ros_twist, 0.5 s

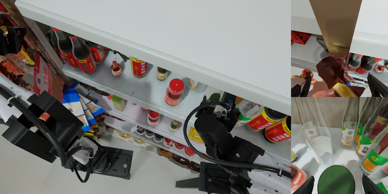R 234 -125 494, 92 -8 -38, -9 -100 -1, 75. L 277 500 684, 84 0 -54, -2 -100 -3, 92. Camera -56 65 1176, 37 6 -93, 15 -99 0

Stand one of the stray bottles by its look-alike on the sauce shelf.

right_twist: {linear: {x: 0.000, y: 0.001, z: 0.000}, angular: {x: 0.00, y: -0.01, z: -0.01}}
right_gripper: {position: 0.075}
left_twist: {linear: {x: 0.000, y: 0.000, z: 0.000}, angular: {x: 0.00, y: 0.00, z: 0.00}}
left_gripper: {position: 0.092}
